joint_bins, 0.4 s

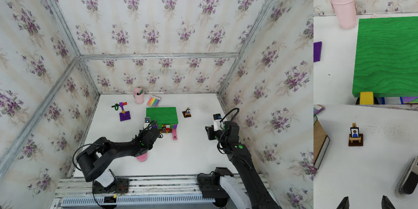R joints -3 45 33 -26 -8 -7, 276 -293 179, 80 11 -59, 13 -99 0, 43. L joints -50 93 38 16 -45 -28, 332 95 109, 90 3 -43, 3 -100 -1, 13. Camera -118 48 884, 64 -2 -77, -2 -100 0

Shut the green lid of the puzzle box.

128 128 128 128 128 128 116 129 127 126 132 128 130 22
